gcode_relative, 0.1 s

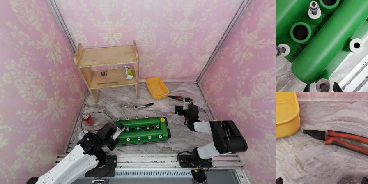R 380 -289 89, 90 3 -44, 2 -100 -2, 95. L 107 205 120, 32 -30 -90, -68 -73 1, 30. Camera -122 66 885, 63 0 -77, 0 -100 0

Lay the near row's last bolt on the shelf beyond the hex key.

T2 G91 G1 X-0.3 Y0.4 Z-0.3 A0.0 B0.0 C0.0 S29.9
